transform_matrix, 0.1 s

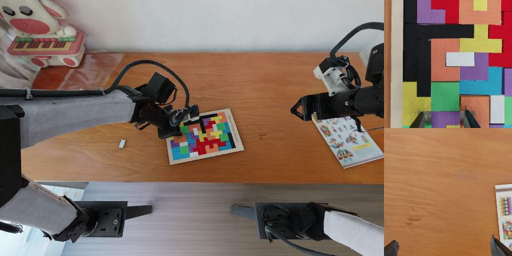R 308 -342 151, 44 9 -89, 17 -98 -1, 92. L 296 52 24, 9 -42 -90, -98 -21 0, 37. Camera 53 -1 558, 42 1 -91, 1 -100 0
right matrix: 0.879 0.174 0.444 0.308 0.150 -0.985 0.088 -0.342 0.452 -0.010 -0.892 0.151; gripper: 0.092
left matrix: 0.190 -0.977 0.094 0.296 -0.880 -0.212 -0.424 0.052 0.434 -0.002 -0.901 0.024; gripper: 0.037

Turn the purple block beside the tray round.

right matrix: 0.880 0.174 0.443 0.308 0.150 -0.985 0.088 -0.342 0.451 -0.011 -0.892 0.151; gripper: 0.091
left matrix: 0.206 -0.975 0.081 0.296 -0.883 -0.221 -0.415 0.057 0.423 0.014 -0.906 0.018; gripper: 0.036
